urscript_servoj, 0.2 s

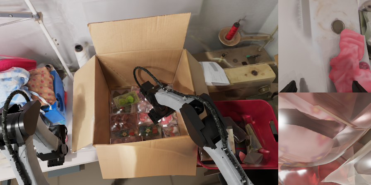R joints 34 157 113 -56 12 3, 388 -91 62, -1 -26 -97, 52 -82 21, 85. L joints 11 135 28 29 -28 -86, 219 435 36, 9 51 -86, 97 13 18, 75. Camera 57 29 965, 46 1 -89, 0 -100 -1
servoj([0.5939, 2.7338, 1.9768, -0.9773, 0.2089, 0.0590]) # right
rq_move(22) # right
servoj([0.1938, 2.3519, 0.4816, 0.5142, -0.4952, -1.5027]) # left
rq_move(50) # left

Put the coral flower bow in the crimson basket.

servoj([0.1953, 2.3545, 0.5232, 0.4551, -0.5186, -1.4964]) # left
rq_move(47) # left
